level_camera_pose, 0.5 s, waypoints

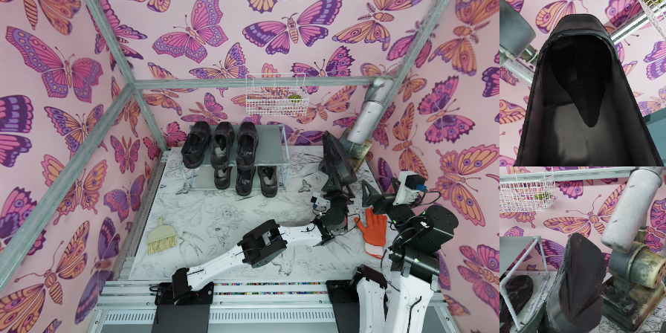R 386 517 364, -11 4 99, 99 3 11, 92. L 331 645 470, 17 -24 95, -77 -64 -2, 69. Camera 868, -1 77 64, 100 1 0
R597629341489504599599503511092 L583661368517476595423436498069

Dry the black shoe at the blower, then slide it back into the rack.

R597629341489504599599504511092 L586668366523478595427432502028
